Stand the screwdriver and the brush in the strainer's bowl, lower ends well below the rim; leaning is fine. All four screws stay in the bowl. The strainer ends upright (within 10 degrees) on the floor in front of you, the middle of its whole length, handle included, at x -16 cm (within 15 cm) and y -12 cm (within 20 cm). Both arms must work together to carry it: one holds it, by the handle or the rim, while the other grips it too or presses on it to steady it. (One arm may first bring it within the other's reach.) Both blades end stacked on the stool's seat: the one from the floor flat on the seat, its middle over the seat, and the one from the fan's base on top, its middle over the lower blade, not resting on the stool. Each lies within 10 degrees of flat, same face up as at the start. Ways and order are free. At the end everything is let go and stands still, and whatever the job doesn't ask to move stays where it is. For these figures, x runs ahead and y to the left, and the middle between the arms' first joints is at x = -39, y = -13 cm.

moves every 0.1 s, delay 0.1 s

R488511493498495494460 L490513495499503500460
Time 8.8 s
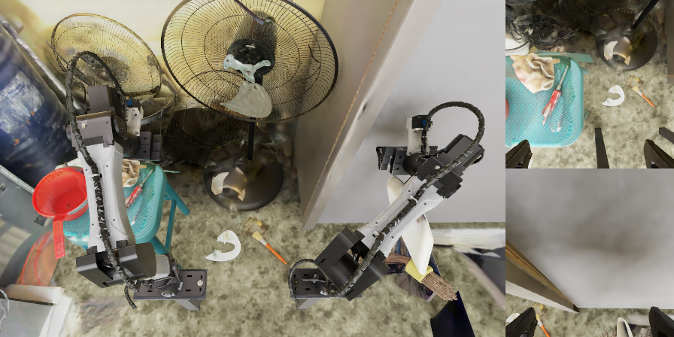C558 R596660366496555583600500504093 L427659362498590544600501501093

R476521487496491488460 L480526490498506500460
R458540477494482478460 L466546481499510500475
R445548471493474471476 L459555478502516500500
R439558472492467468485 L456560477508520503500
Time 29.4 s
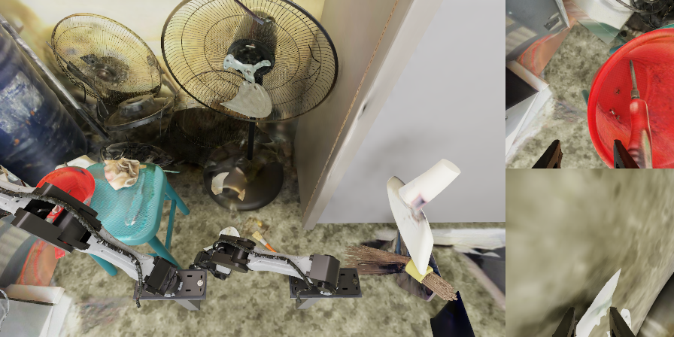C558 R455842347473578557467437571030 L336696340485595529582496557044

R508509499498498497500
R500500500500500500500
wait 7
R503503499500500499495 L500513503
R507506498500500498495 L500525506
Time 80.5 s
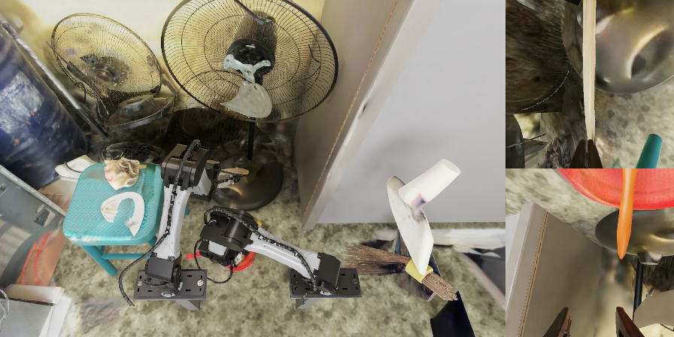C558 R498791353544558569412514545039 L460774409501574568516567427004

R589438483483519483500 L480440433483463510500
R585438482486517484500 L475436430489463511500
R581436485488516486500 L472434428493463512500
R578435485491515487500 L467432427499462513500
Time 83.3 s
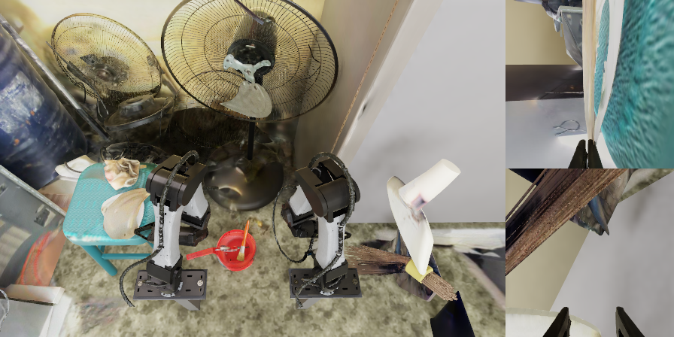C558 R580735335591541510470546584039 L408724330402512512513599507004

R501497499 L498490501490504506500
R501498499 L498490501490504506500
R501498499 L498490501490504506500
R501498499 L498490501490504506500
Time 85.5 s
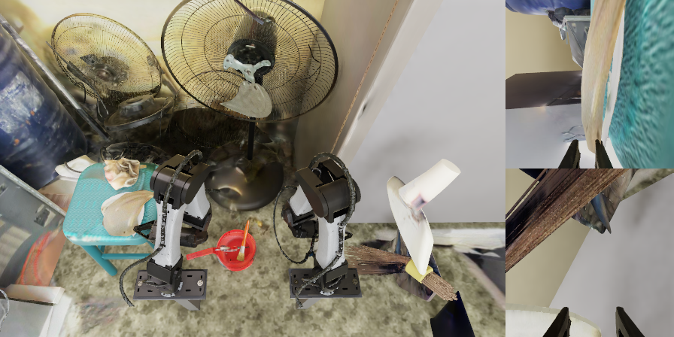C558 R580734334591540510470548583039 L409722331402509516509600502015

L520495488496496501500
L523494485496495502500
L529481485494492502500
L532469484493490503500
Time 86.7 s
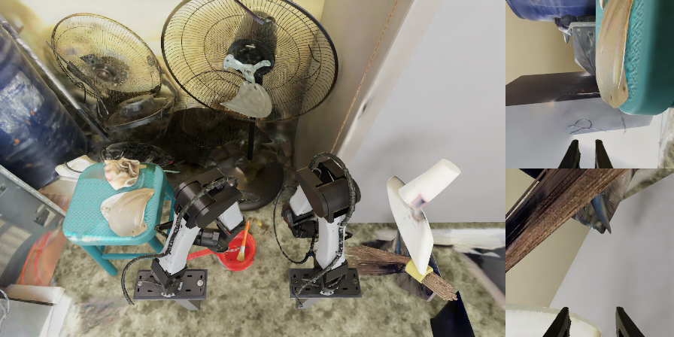C558 R580734334591540510470548583039 L428714329402510519510599500015

L498489493498496503500
L499489494498496503500
L499489493498496503500
L499489493497496503500
L499489494497496503500
L499489494497497503500
L499489494497497503500
L499489494497497503500
L499489494497496503500
L499489494497496503500
L499490494498497503500
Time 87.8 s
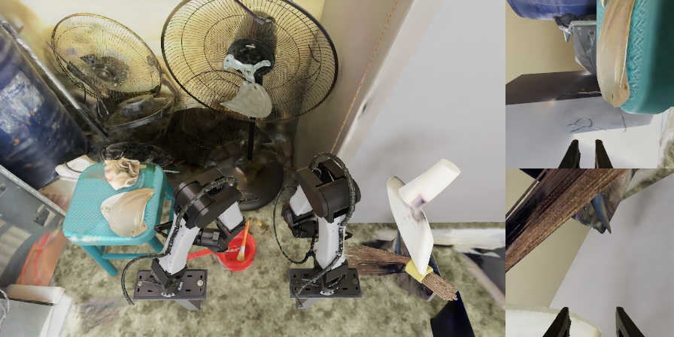C558 R580734334591540510470548583039 L428714328402510518510599500015

L499492495498498503500
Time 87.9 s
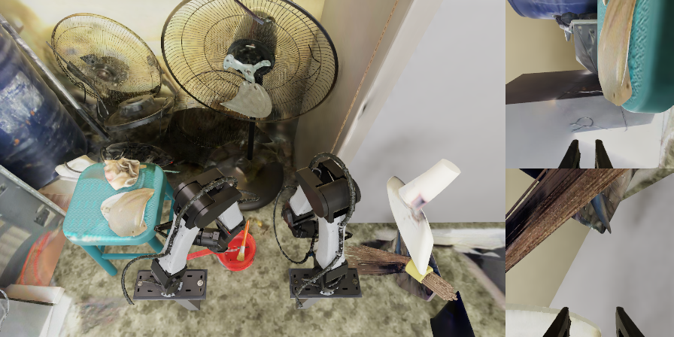C558 R580734334591540510470548583039 L428713328402510517510600500015

done
